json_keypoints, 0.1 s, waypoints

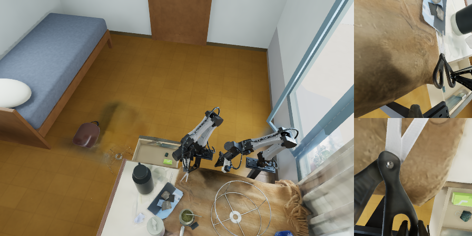R 141 -309 75, 11 6 -99, 16 -99 -4, 12. L 145 -104 141, 47 -61 -64, -17 -77 61, 0. Camera 787 -227 1500, -58 -13 -81, -22 97 0
{"right": {"points": [127.5, -315.5, 194.5, 138.1, -293.0, 76.0, 143.0, -324.2, 74.8]}, "left": {"points": [88.9, -31.1, 217.5, 143.4, -112.0, 146.9, 146.8, -96.6, 134.7]}}

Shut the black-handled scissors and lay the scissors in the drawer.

{"right": {"points": [127.4, -317.6, 200.9, 144.5, -303.5, 82.5, 147.3, -323.3, 82.3]}, "left": {"points": [95.6, -72.2, 195.7, 150.4, -158.6, 132.3, 153.3, -144.4, 118.5]}}
